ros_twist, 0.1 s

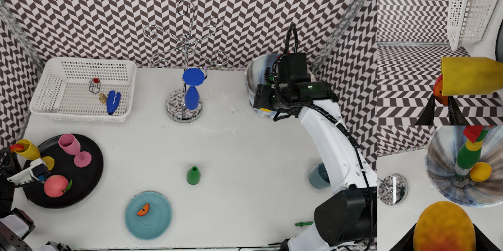R 437 -265 212, 54 0 -84, -14 -99 -9, 68. L 287 490 154, 98 17 -3, -3 -3 -100, 20. Camera -12 4 851, 49 -4 -87, -2 -100 3

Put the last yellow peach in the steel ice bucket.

right_twist: {linear: {x: 0.079, y: -0.106, z: 0.046}, angular: {x: 0.06, y: 0.05, z: -0.47}}
right_gripper: {position: 0.028}
left_twist: {linear: {x: 0.006, y: 0.002, z: -0.002}, angular: {x: 0.00, y: 0.00, z: 0.00}}
left_gripper: {position: 0.019}
